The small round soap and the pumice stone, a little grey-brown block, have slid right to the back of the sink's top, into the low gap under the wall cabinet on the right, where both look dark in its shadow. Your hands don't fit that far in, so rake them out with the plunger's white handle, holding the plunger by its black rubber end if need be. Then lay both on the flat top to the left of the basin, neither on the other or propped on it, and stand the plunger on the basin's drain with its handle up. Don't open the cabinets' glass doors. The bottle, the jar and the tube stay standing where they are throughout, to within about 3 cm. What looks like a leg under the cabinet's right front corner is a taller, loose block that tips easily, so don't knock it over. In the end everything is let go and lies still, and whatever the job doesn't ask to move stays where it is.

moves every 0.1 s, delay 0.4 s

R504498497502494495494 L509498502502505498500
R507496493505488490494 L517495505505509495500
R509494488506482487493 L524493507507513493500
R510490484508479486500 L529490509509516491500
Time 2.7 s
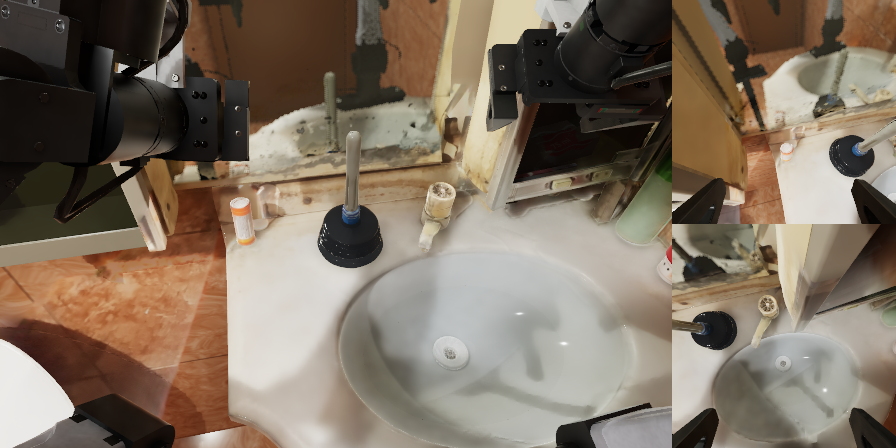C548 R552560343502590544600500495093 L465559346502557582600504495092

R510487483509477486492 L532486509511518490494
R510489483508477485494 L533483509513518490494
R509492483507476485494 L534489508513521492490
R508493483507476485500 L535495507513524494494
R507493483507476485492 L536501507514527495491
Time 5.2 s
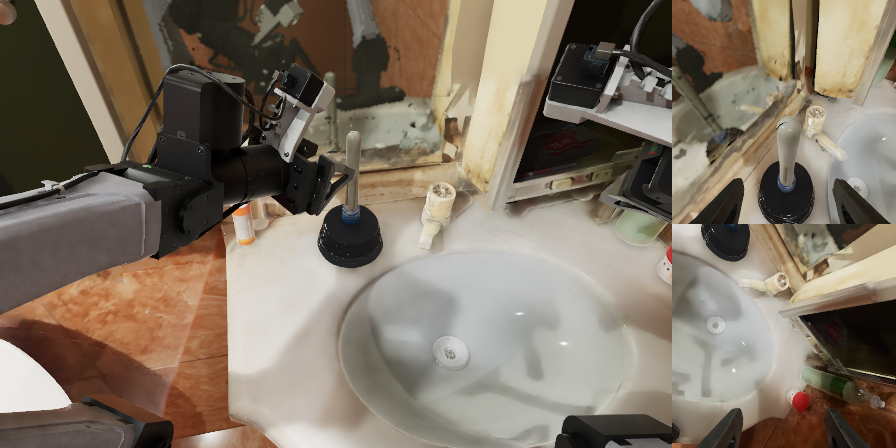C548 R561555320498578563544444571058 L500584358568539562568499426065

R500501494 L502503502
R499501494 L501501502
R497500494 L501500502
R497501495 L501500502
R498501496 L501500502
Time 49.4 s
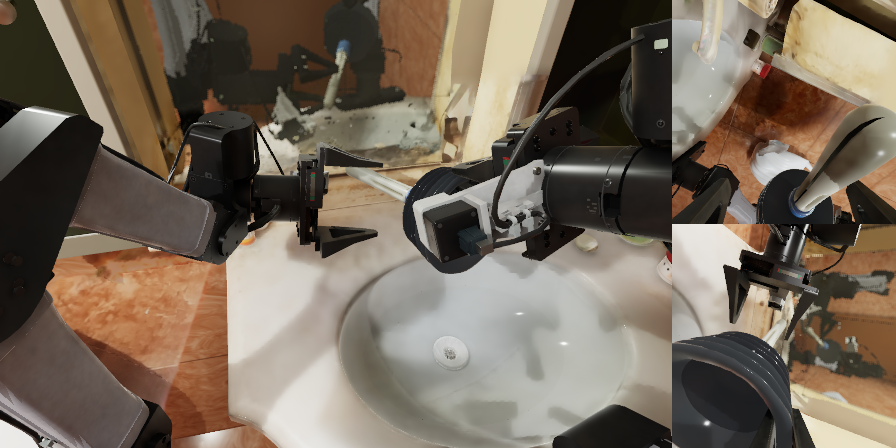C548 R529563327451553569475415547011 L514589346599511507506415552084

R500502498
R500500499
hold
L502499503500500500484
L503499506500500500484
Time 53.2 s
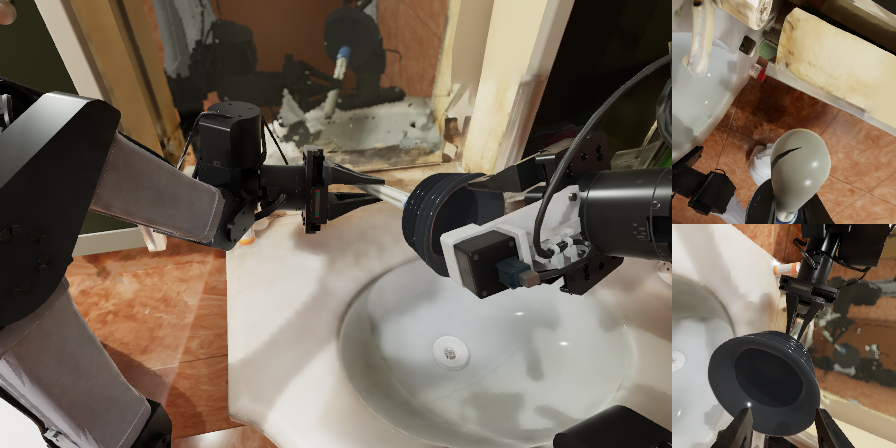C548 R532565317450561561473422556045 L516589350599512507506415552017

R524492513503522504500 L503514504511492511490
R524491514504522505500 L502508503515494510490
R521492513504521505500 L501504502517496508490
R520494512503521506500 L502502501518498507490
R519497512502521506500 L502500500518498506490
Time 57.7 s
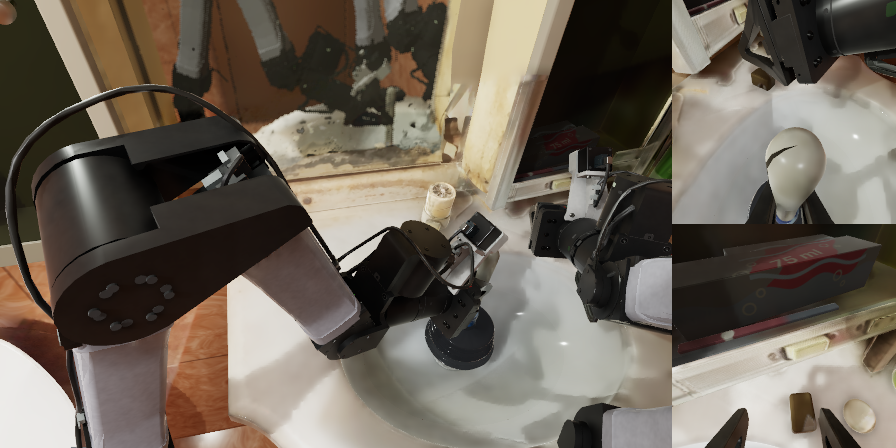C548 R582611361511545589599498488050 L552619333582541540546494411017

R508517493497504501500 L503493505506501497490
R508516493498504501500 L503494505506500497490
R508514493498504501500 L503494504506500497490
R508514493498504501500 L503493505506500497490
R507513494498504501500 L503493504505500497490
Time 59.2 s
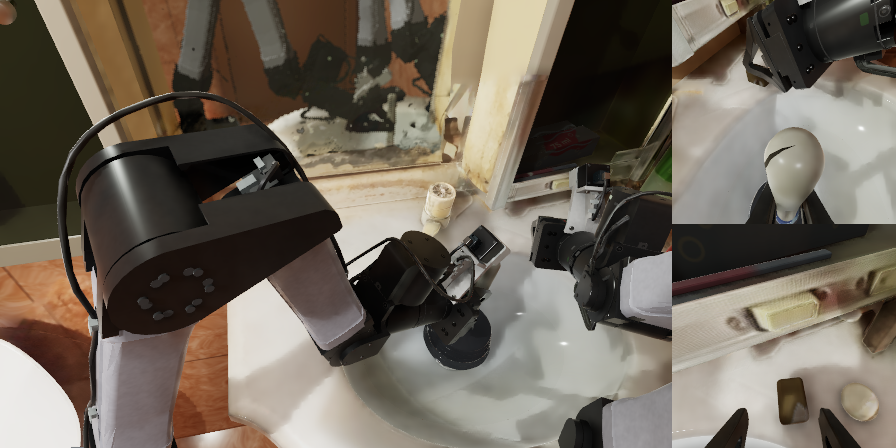C548 R585619359513551585599500485050 L552622333583540540543500410017

R503500500
hold
hold
hold
hold
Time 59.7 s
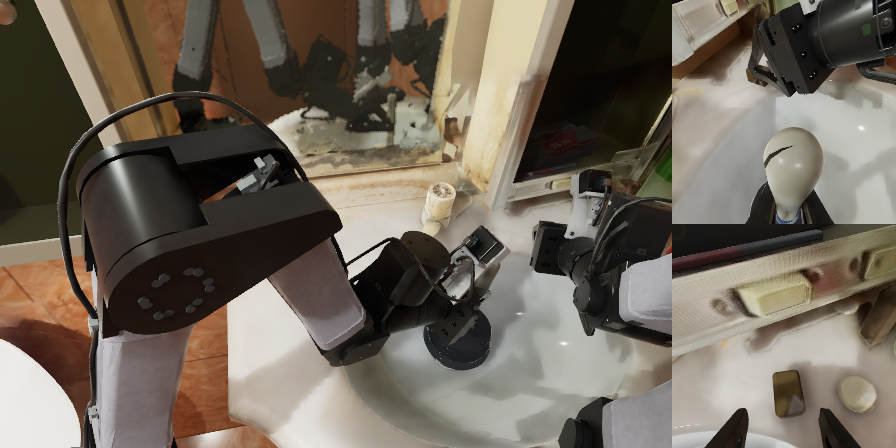C548 R585621358515551585598500482050 L552622333583540540543500410017

hold
R499495511506495499500 L501502501500500498490
R498491522511491499500 L504502502501500496490
R498490521510492499500 L504501501501500496490
R500493521509492498500 L504501501501500496490
R502493522508493497500 L503500502501500496490
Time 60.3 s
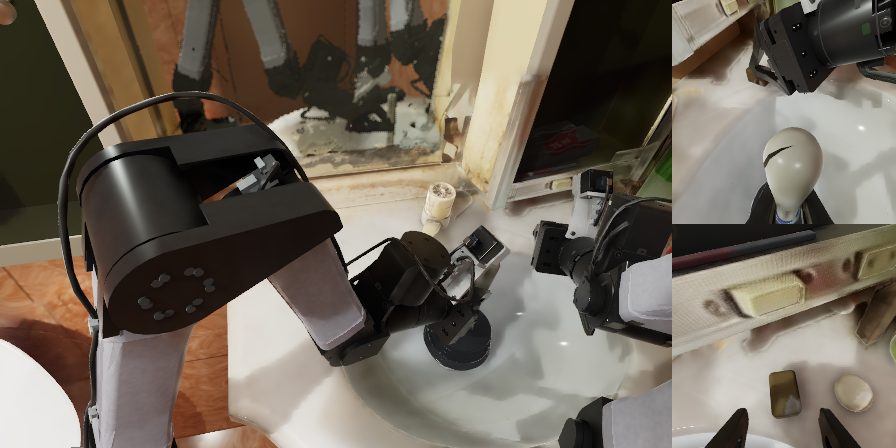C548 R586621358516551585598500481050 L552622333583540540543500410017

R503496519506494497500 L503500502501500496490
R503498515504495497500 L502503501
R502497513504496497500 L502501500500500497490
R503499513503497497500 L502501500
R501500509501497498500 L501500500
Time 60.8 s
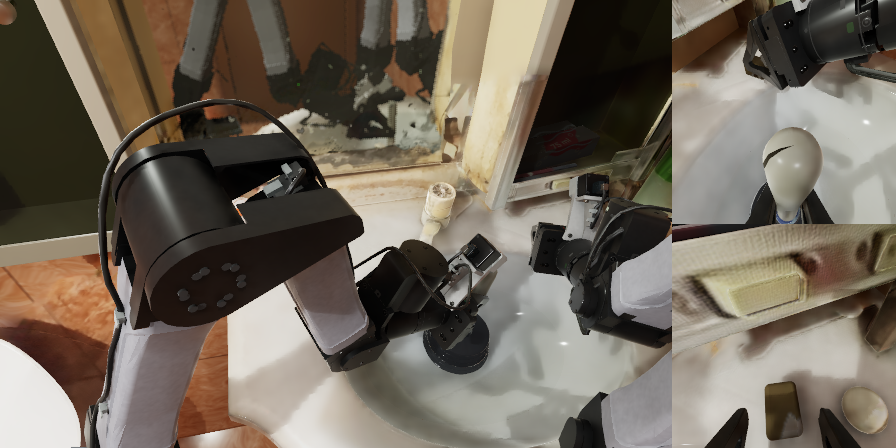C548 R587625362514549586599501484050 L553626333583540540543500410017

R500499507501497499500 L501500500500500499490
R499499506500497499500 L500500499
R499501504499497499500 L500500499499500500490
R498504503498497500500 L499502499498500501490
R498504503498497500500 L499502499
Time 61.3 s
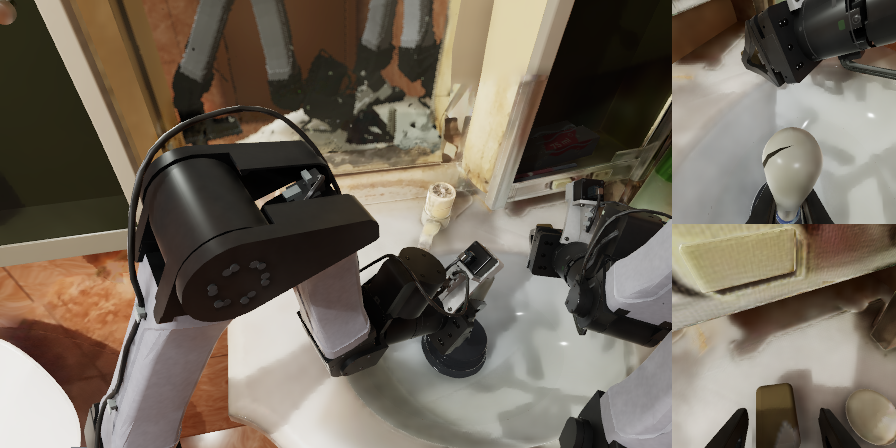C548 R588628363514549586599500484050 L553629332583540539543500410017

R498503503498497500500 L499502499
R498502504498497500500 L499502499498500501540
R498502504498497500500 L499502499498500501540
R498502504498497500500 L499502499498500501534
R498502504498497500500 L499502499498499501505
R498502503499497500500 L499502499
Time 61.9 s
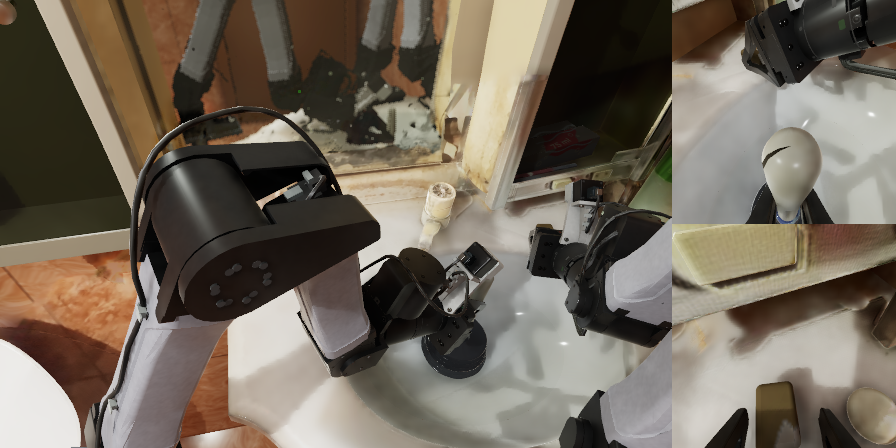C548 R588629363513550586599501484050 L553629332583540539543500410021

R497502501 L499502499
R497502500
R498501500
hold
L500497501
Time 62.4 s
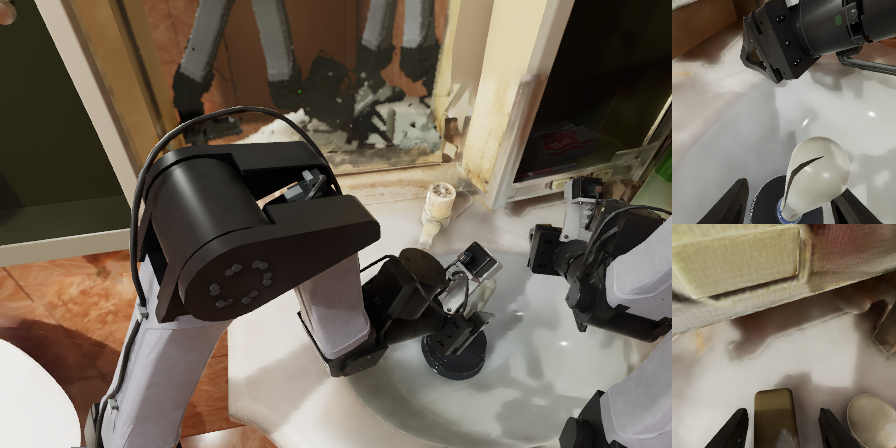C548 R588629364513550585599500485050 L552630332582541539544499410058

L500497501
L501496501
L501496500
L501496501
L501497501
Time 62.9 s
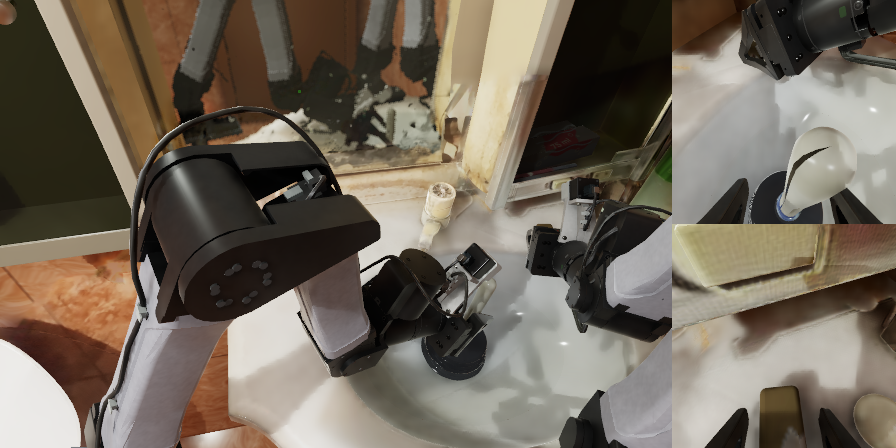C548 R587629364511551585599500487050 L552631332582543539544498410058

L500498501
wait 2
R501499500500500500494 L490490495
R501500500500500500494 L479482490
R500500500500500500489 L469474486
R499500500500500500489 L466474485
R499500500500500500489 L475488490
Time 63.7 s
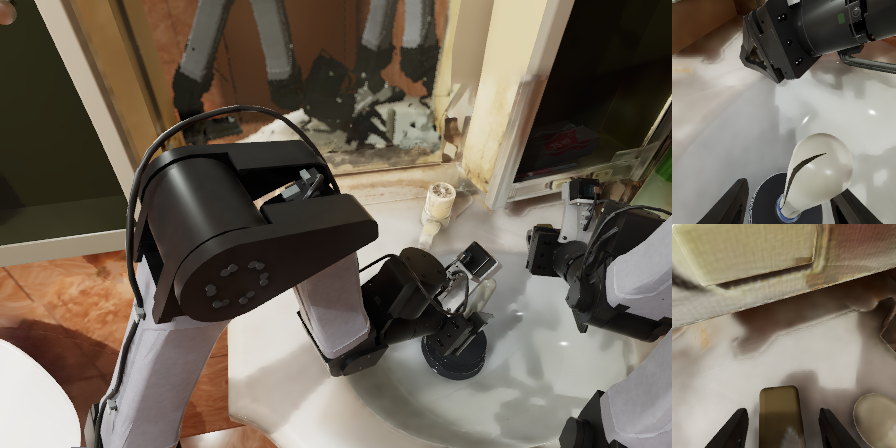C548 R587629364511551585599500487050 L552630332582542539544498410058

R499500500500500500489 L474491494498498504500
R499500500500500500489 L471492495498497505500
R499500500500500500489 L465486495497496505500
R499500500500500500489 L465480497498495504500
R500500500500500500494 L466482499497494506500
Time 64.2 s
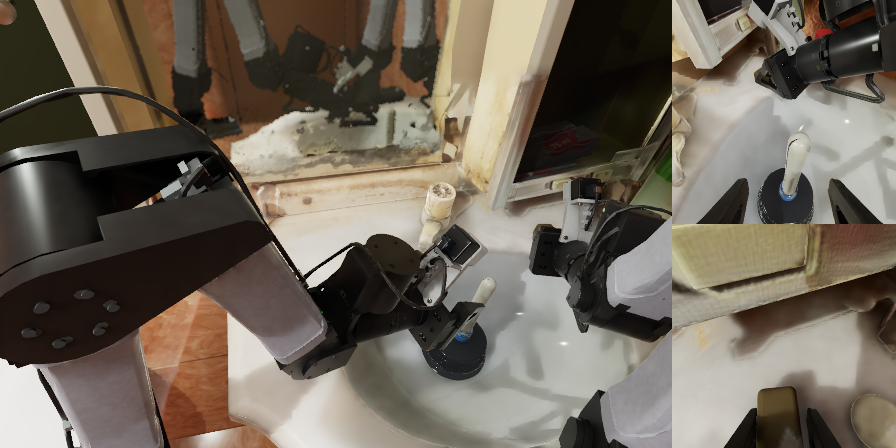C548 R588629364511551585599500487031 L544615329583537541545499411058

R500500500500500500494 L465489498496494508500
R500500500500500500494 L463492498494493509500
R500500500500500500504 L463494498494493509500
L464493498494493509500
L466490499494493508500
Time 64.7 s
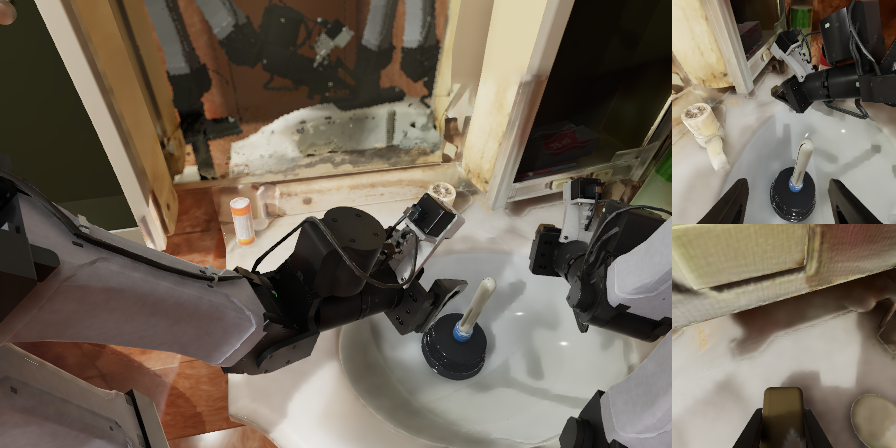C548 R588629364511551585599500487026 L534600328583533546549499413058

L468485501494493507500
L470478502495494506500
L470475502496494505500
L470476500496494505500
L471477498495495506500
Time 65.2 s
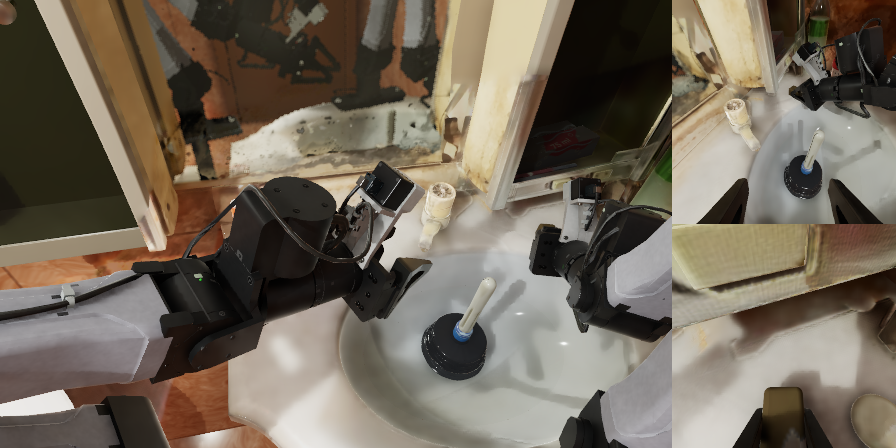C548 R588629364511551585599500487026 L521590327577536552556500417058

L472477498495495506500
L472475499496496505500
L472476498496496505500
L472475497496497505500
L475473494496499504500
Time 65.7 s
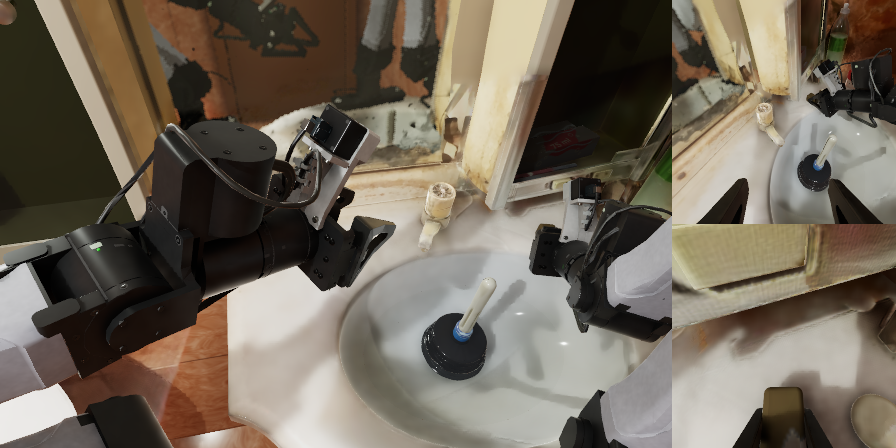C548 R588629364511551585599500487026 L509575328572537560564499423058

L478475494497500504500
L486485493497502504500
L490490493497503504500
L492492494497503504500
L492488496498503503500
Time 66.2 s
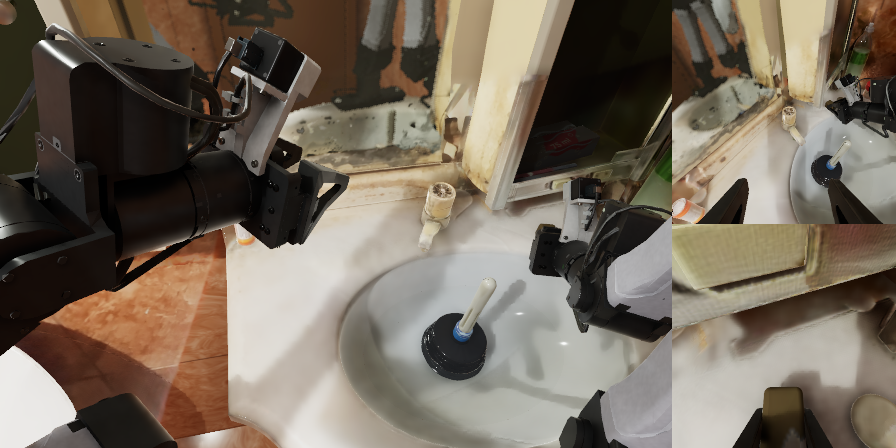C548 R588629364511551585599500487026 L496561330564538567573499431058

L494486496498503502500
L497489496499504502500
L499491495499504501500
L500494497499504502500
L499493497499504501500
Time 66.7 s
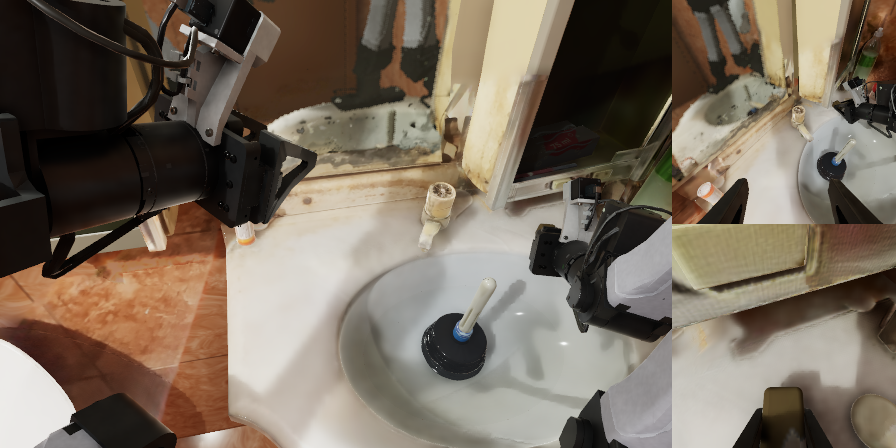C548 R588629364511551585599500487026 L489554329560540569576500435059

L499491498499503501500
L500491498499504501500
L503494498499504501500
L505498500499505501500
L506501500499505501500
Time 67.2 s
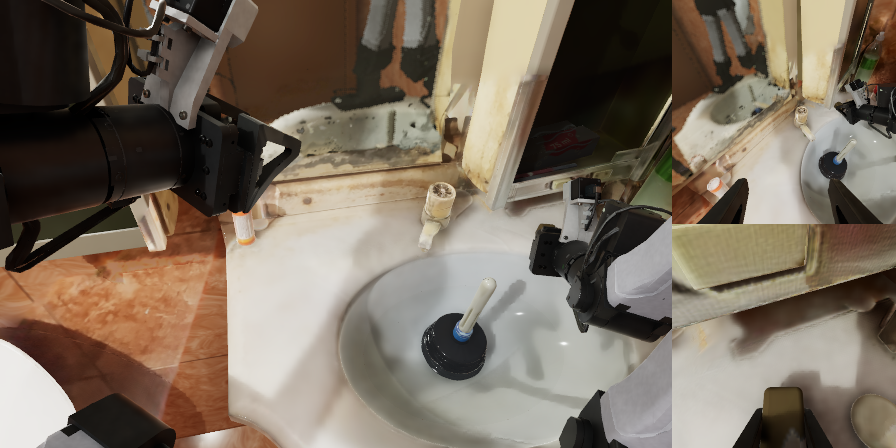C548 R588629364511551585599500487026 L486551329559540570577500436059

L506501501499505501500
L506501501499504502500
L506501501499504502500
L505500501499503501500
L504499500
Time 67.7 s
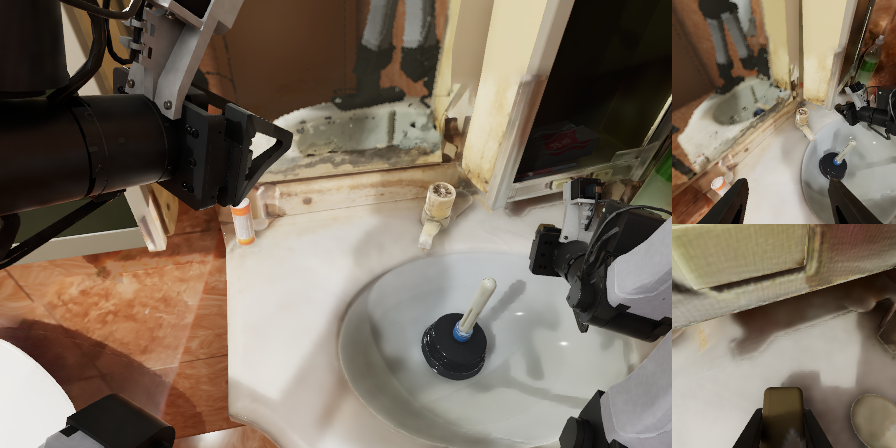C548 R588629364511551585599500487026 L485549328559539570577500436059

L502498499
L501498499
hold
hold
R496506489493501502500
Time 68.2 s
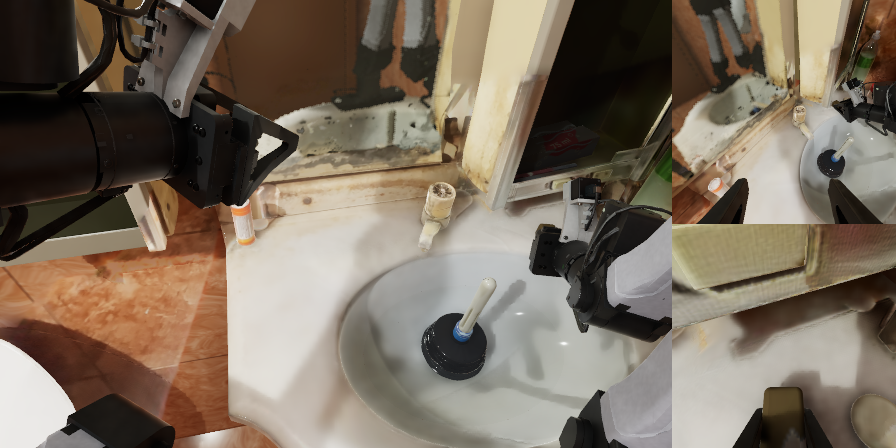C548 R588629364511551585599500487026 L486550328561541568575500434059

R492512478486501505500
R492504475486501504500
R493496476488501503500
R494487478491502502500
R494481480493502501500
R492477479494502500500
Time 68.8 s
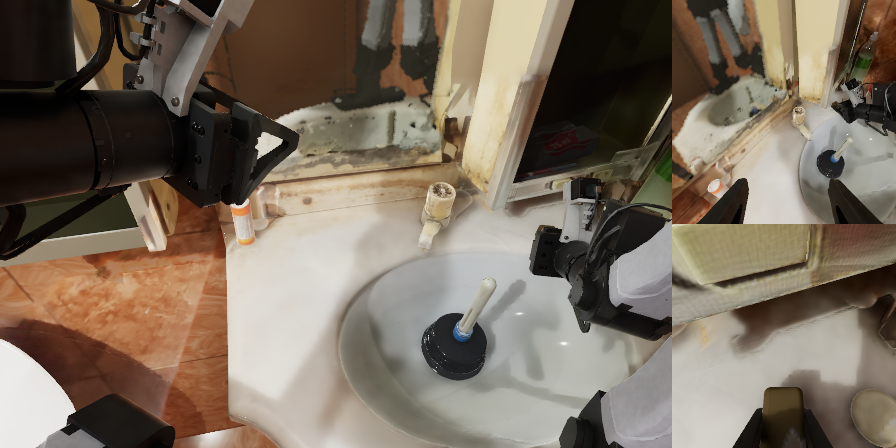C548 R587629362510554583599501487026 L486549328561541568574500433059

R489475479495501500500
R485472477495501499500
R484471476495501498500
R475468473495498498500
R468467471495496498500
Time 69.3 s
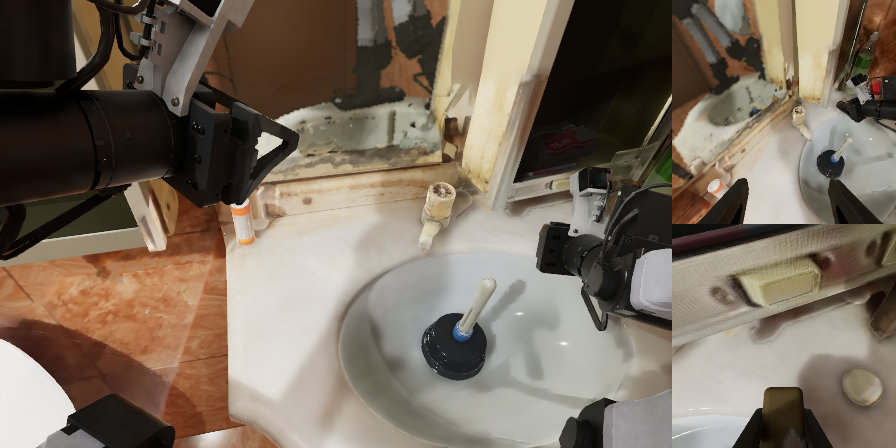C548 R584620356509559581599502488026 L486549328561541568574500433059

R463472474495494498500
R464479479496493498500
R469486483496494497500
R473485490500496497500
R476478497505497498500
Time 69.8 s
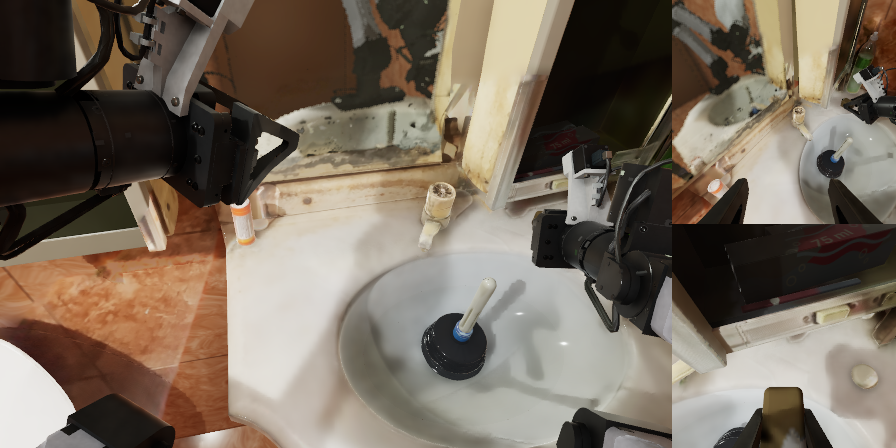C548 R572605350503557582600499496026 L486549328561541568574500433059

R478472504509498498500
R479467507512498499500
R476467508513498500500
R475466509515499501500
R473464511517499503500
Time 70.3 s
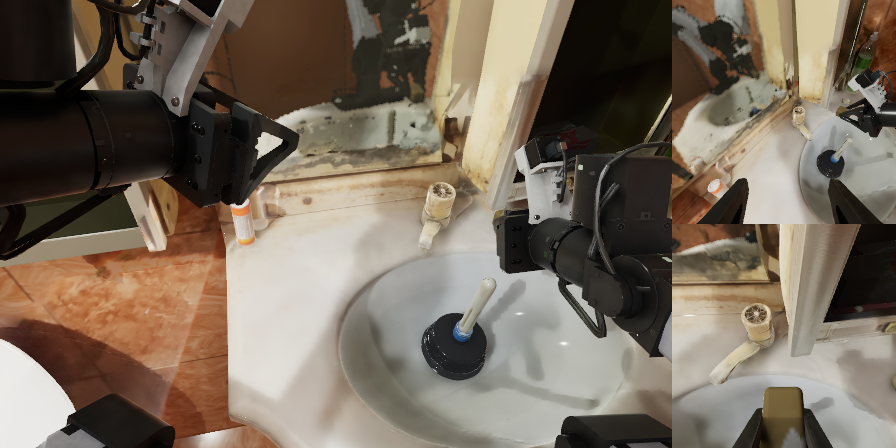C548 R556600345492559580599497512026 L486549328561541568574500433059

R473463513518500504500
R472469511515500505500
R470476509513499505500
R469480508511499506500
R468483507511499506500
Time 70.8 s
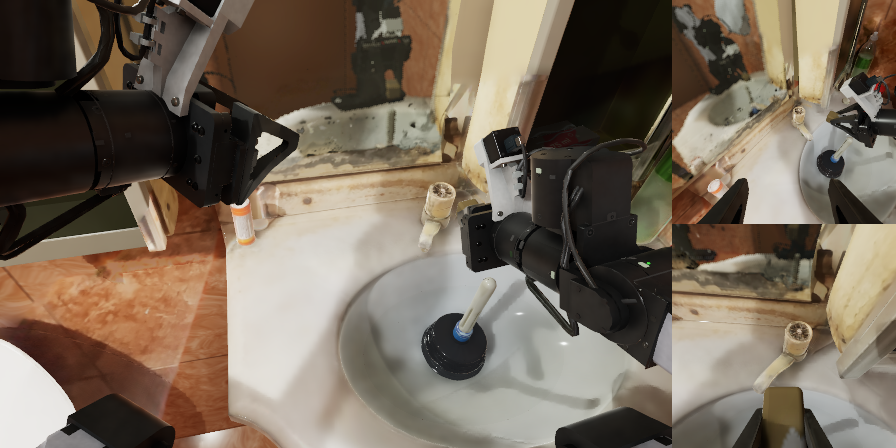C548 R543595346483552583597495523026 L486549328561541568574500433059

R468487505509499507500
R468490503508499507500
R468493502507499507500
R468497501506498506500
R468498500505498506500
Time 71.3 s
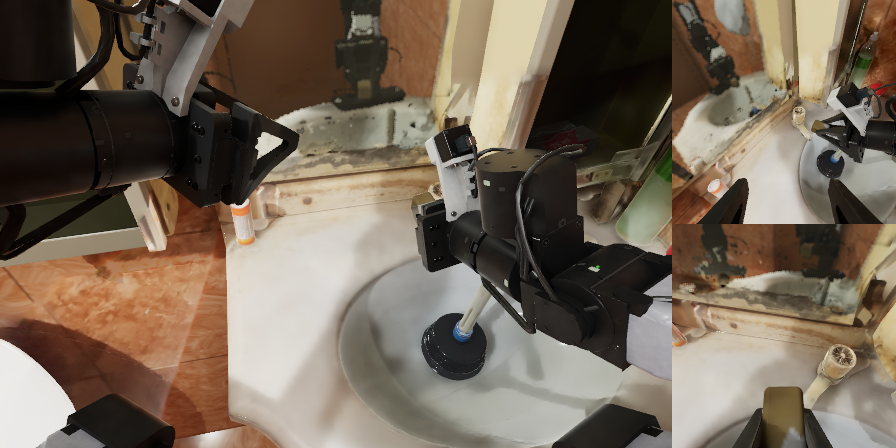C548 R527593346472546584594496533026 L486549328561541568574500433059

R468498500505498506500
R466498499505497507500
R465496500505497507500
R465495500505497508500
R464493500505496508500
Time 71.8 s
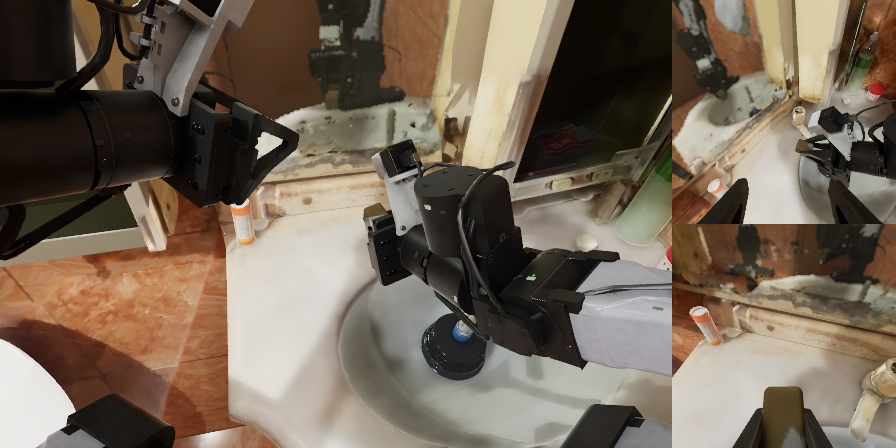C548 R512597344462545581590498543026 L486549328561541568574500433059

R462490501505496509500
R459488502505496509500
R457492501504494509500
R457497499504492509500
R462498499503492509500
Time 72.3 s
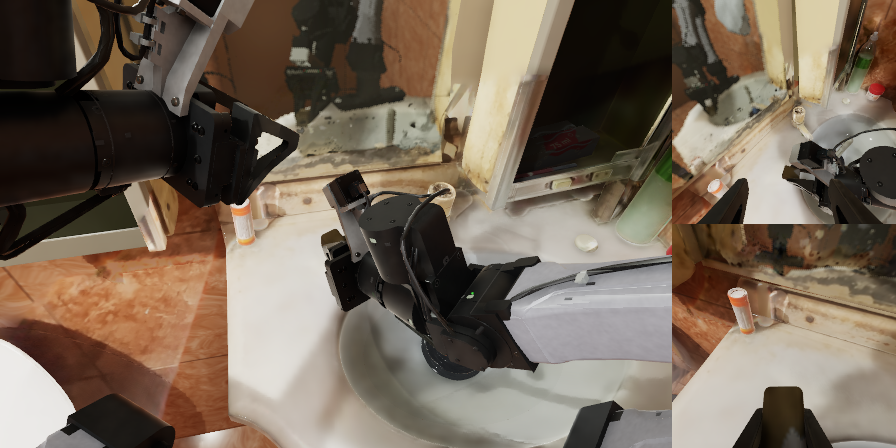C548 R498605340453548575585500553026 L486549328561541568574500433059

R466503500504492509500
R468506503505492509500
R474509506506495508500
R480509508506497507500
R487504506506498505500
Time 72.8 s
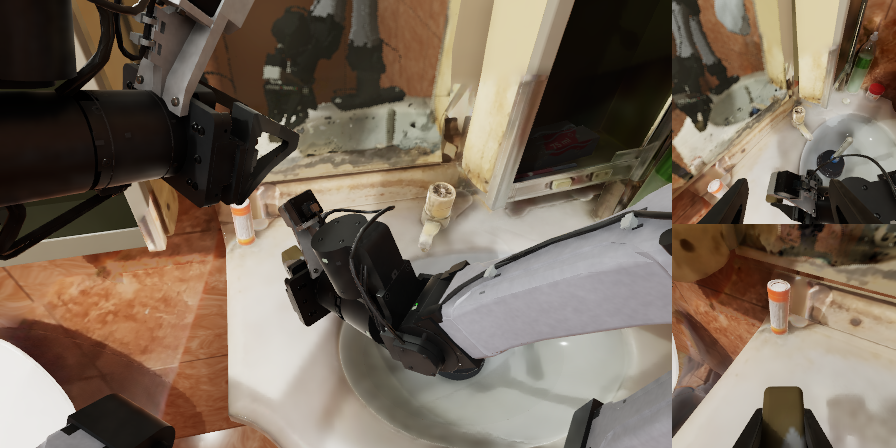C548 R485612339446548569579501561026 L486549328561541568574500433059

R492500504504499504500
R495499502503499502500
R498501501502500500500
R499504500
R500505500501500499500
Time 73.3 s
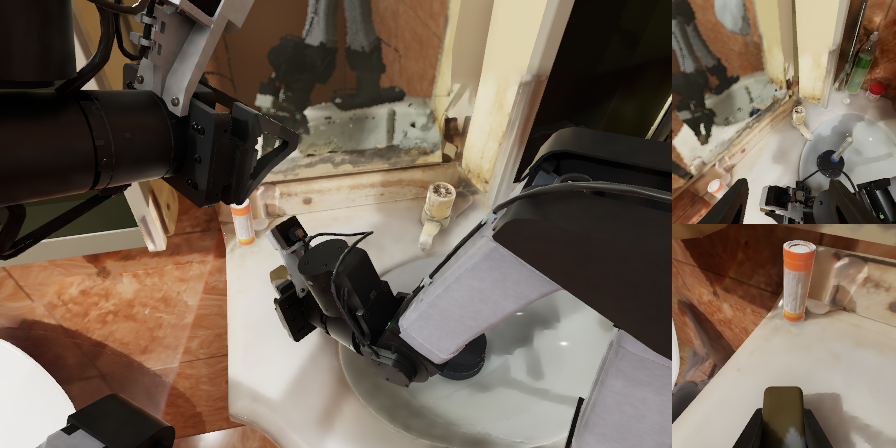C548 R480623339443548566577502564026 L486549328561541568574500433059

R500504500
R500503500501500499500
R501504500501500498500
R502505500
R501504500
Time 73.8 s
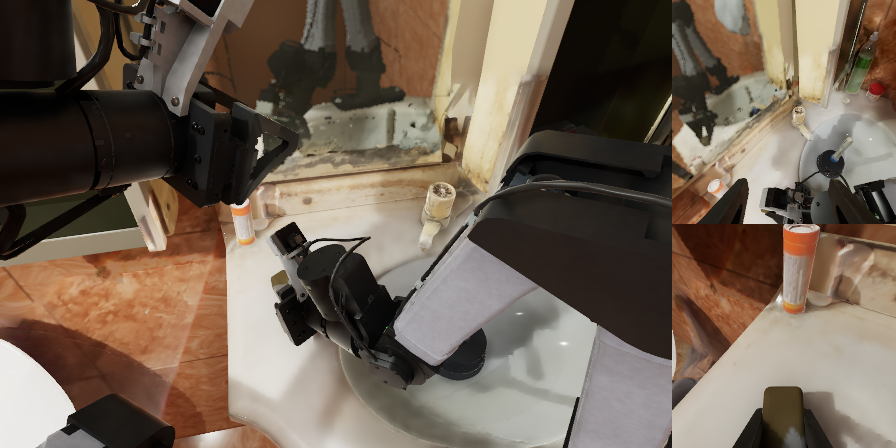C548 R481626339444550566577502564026 L486549328561541568574500433059

R501502500
hold
hold
hold
hold
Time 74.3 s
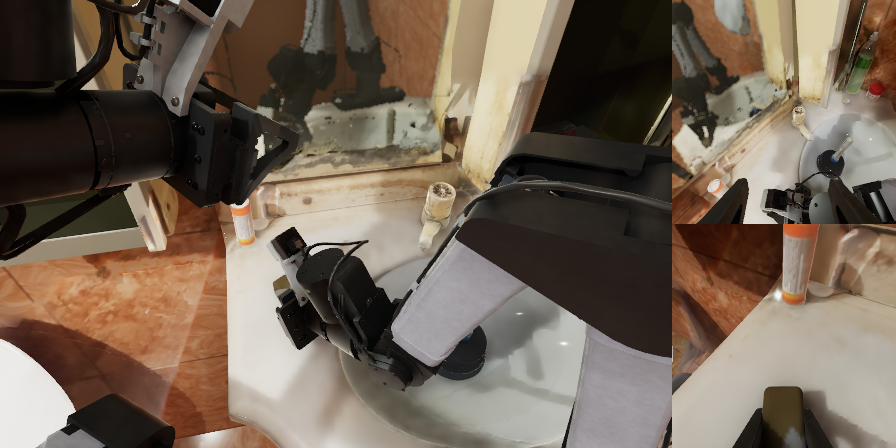C548 R481629339445552565576501564026 L486549328561541568575500433059

hold
hold
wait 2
R502502499
R502502500
hold
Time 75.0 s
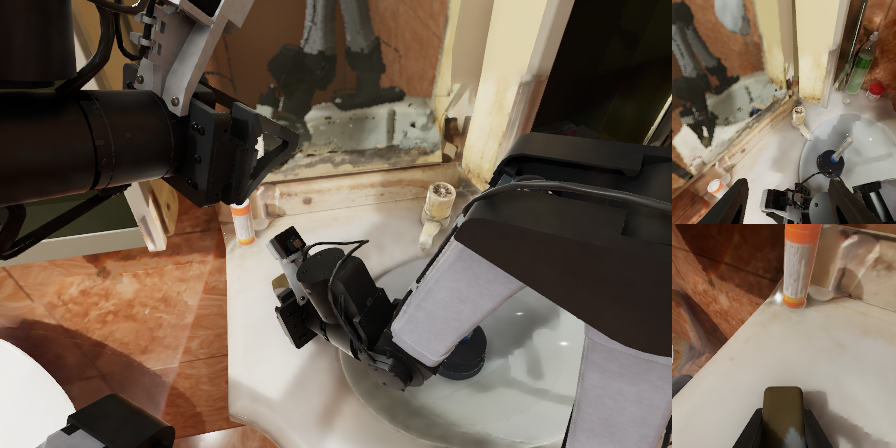C548 R481628339444551566576500565026 L486549328561541568575500433059

hold
hold
R501500500500501499520
R501500501500501499520
R501500501500501499513
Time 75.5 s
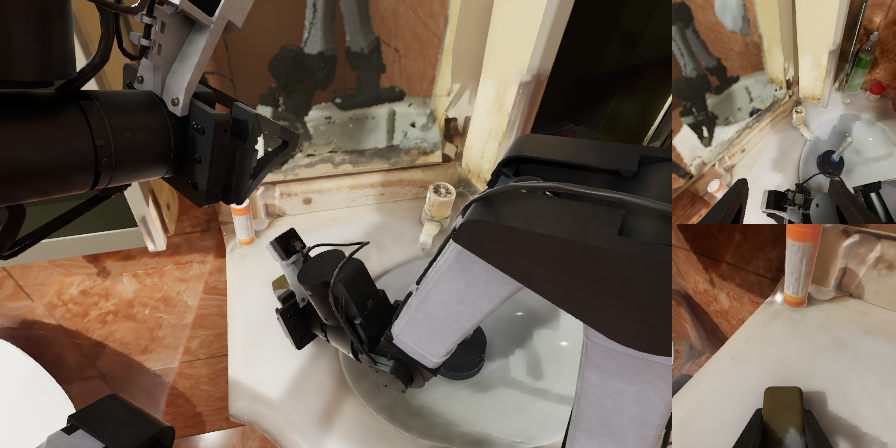C548 R481628339444551565576500565026 L486549328561541568575500433059

hold
hold
hold
R510503493495500493500
R520505487491500487500
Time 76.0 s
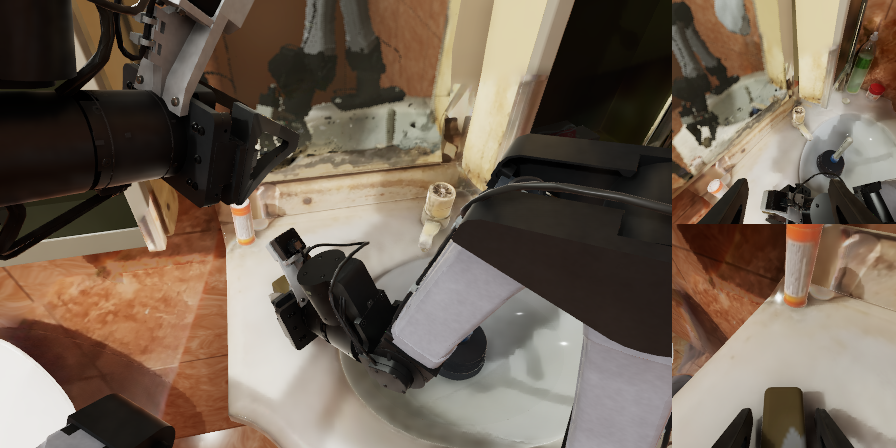C548 R481628339444551566576500565045 L486549328561541568575500433059

R523490486492501489500
R522474489495501493500
R526468492497503496500
R533469493496504496500
R542476494495506496500
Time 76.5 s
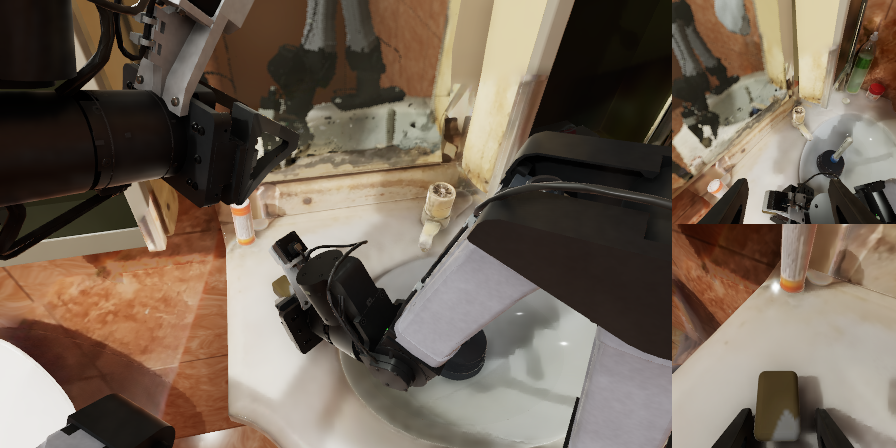C548 R484629337448557564576498565045 L486549328561541568575500433059

R548482497494507496500
R548490497494507496500
R547494496493507496507
R546494495493506498507
R542494495493505499500
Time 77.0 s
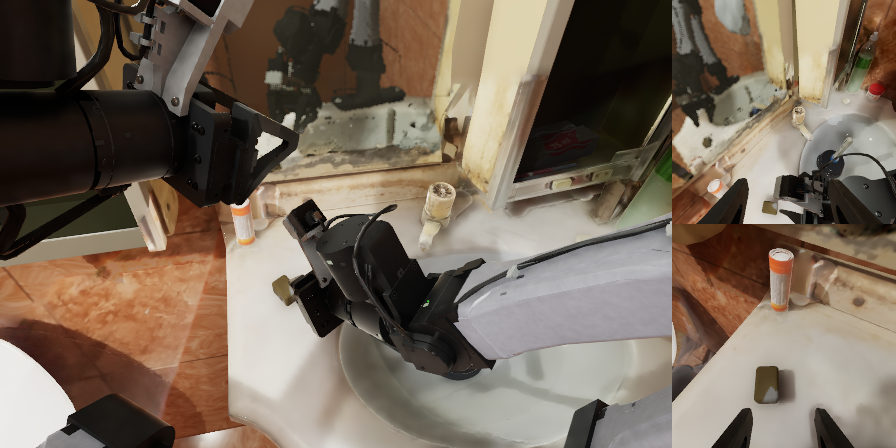C548 R491613335450556565578497562045 L486549328561541568575500433059

R541493495493504500500
R540493493492503501500
R537495493492502501500
R536494493493503501505
R535494493493503501505
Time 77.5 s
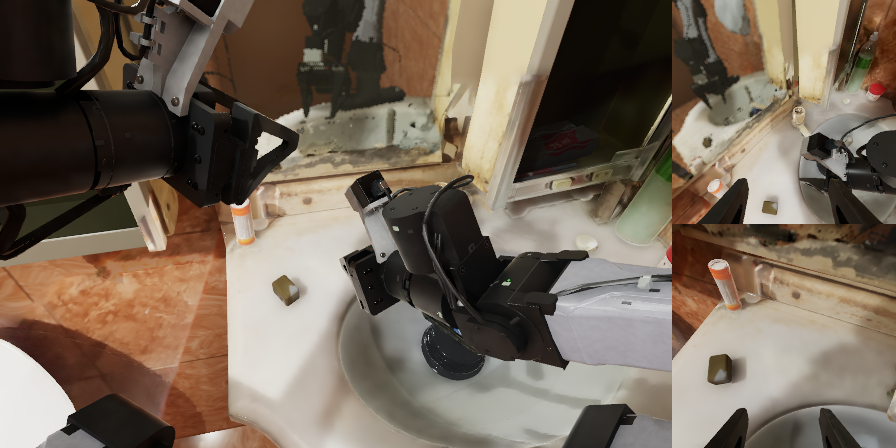C548 R509605338460558571586498551051 L486549328561541568575500433059

R534492495494503502500
R533486500497505503500
R531481504500506504500
R531476508503507505500
R521478507504504505500
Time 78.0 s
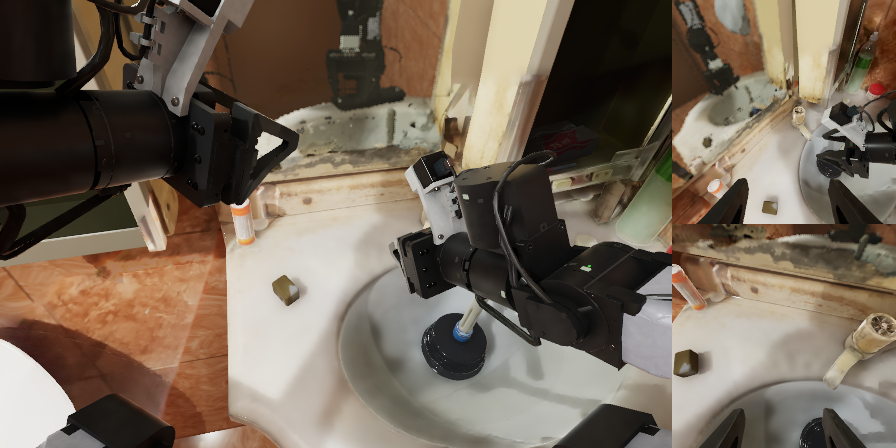C548 R526601339468561573592501540055 L486549328561541568575500433059

R520479508505504504500
R521481509505505503500
R528479512506508503500
R530477513508509503500
R530477513508509503500
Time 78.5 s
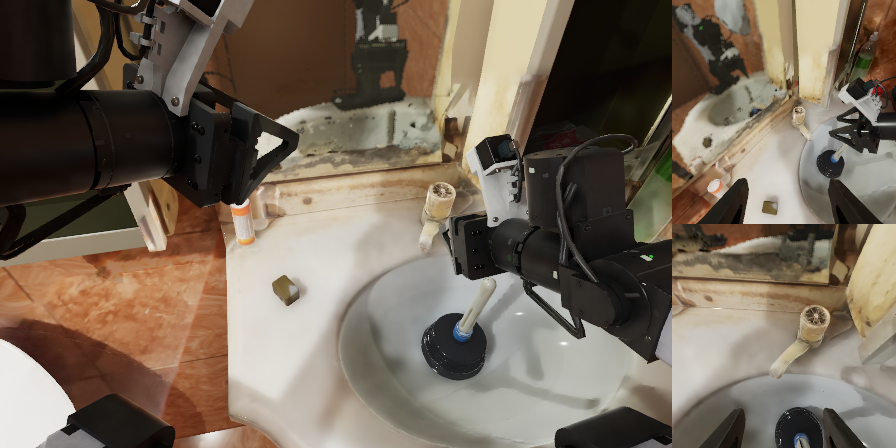C548 R542598342478560577597502526055 L486549328561541568575500433059

R530478514509510502500
R530478516509510501500
R530479517510510500500
R533482517509511500500
R535484516508512499500
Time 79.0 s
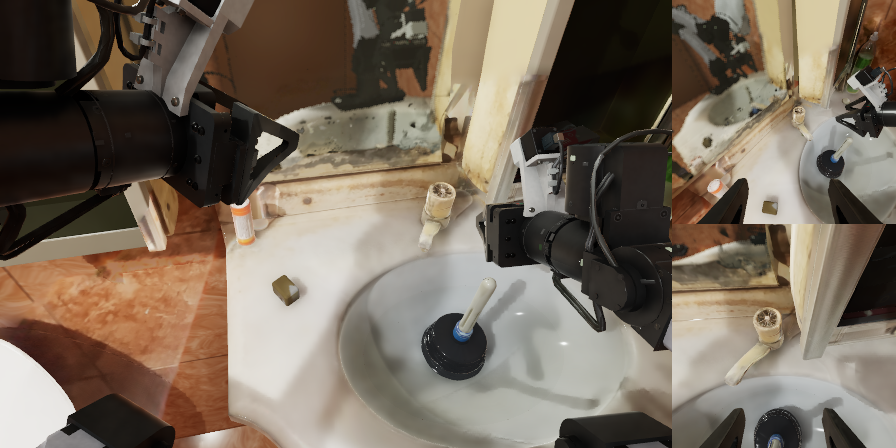C548 R556598345492560580600501509055 L486549328561541568575500433059

R536486515507513499500
R537487515507513498500
R541488515507515498500
R546487516508516497500
R548488517508517497500
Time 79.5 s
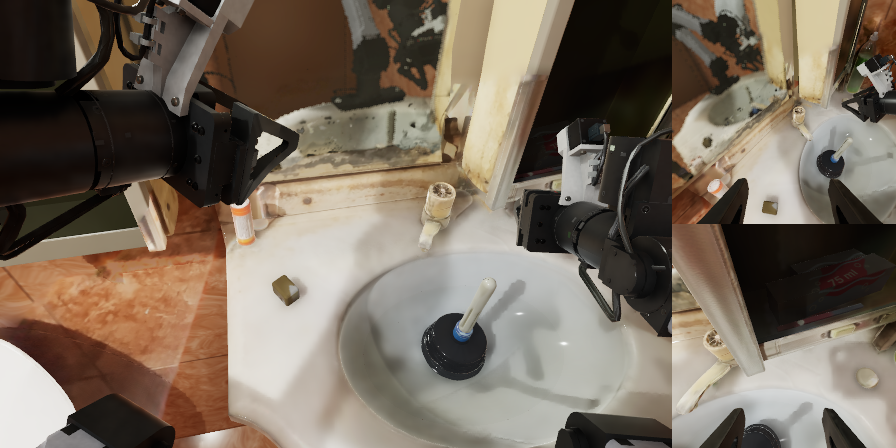C548 R569597349506557582600500492055 L486549328561541568575500433059

R536485515509513497500
R534488515509513497500
R536492516509514498500
R530494513508512499500
R528499512508512500500
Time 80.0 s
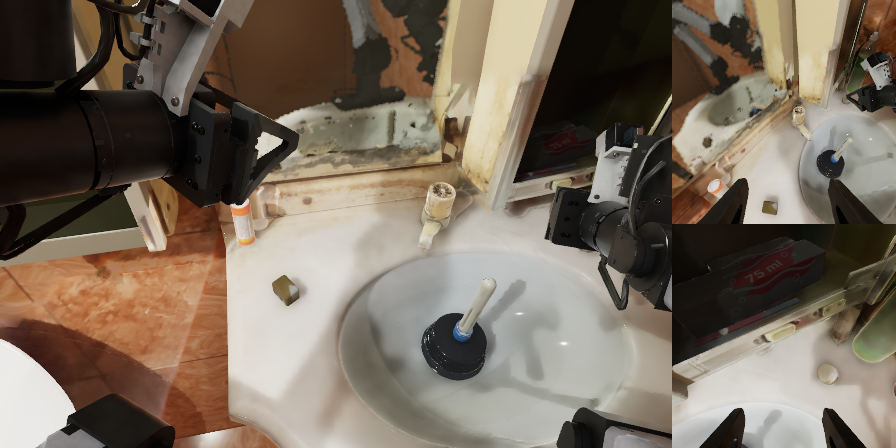C548 R584601351523558578596498473055 L486549328561541568575500433059

R526501513509512499500
R529512514508513500500
R528519512506513501500
R521509508507510500500
R514505505506508501500
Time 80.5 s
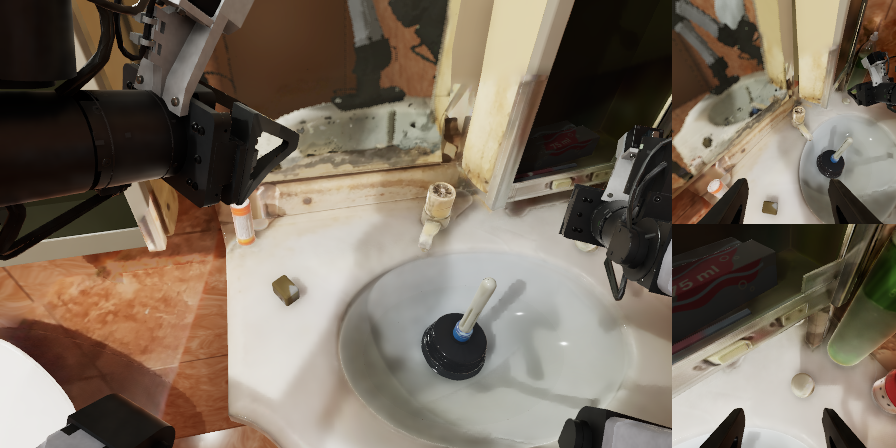C548 R594604355534556575592496461055 L486549328561541568575500433059

R509505502504506502500
R507511500501505504500
R505515498499504504500
R505512498500503504500
R505509498500503504500
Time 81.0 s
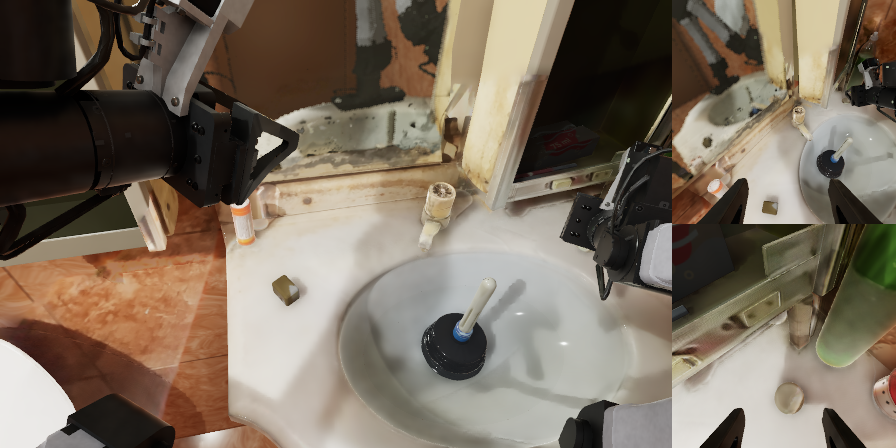C548 R600613358542556571588496452055 L486549328561541568575500433059

R504508498501503503500
R503508499501502503500
R502509499500502504500
R502509498500502504500
R502506499501502503500
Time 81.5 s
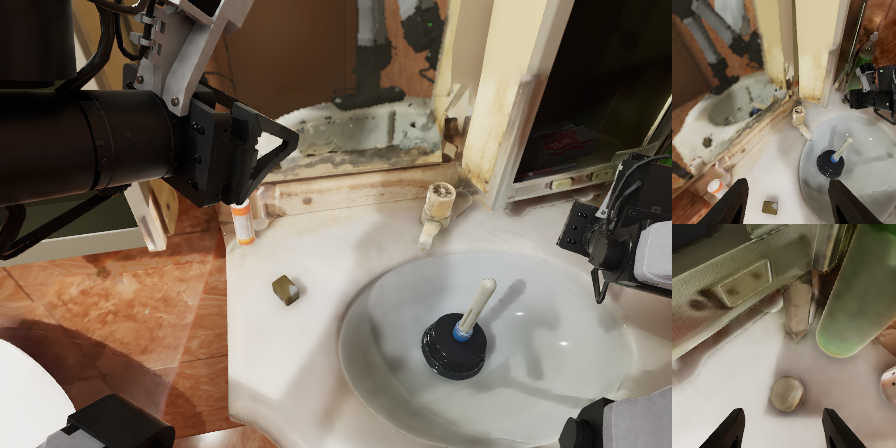C548 R601618357541561568587497450055 L486549328561541568575500433059

R502503499502502503500
R503501500502502503500
R503500500502502502500
R503500500502502502500
R503500500502502502500
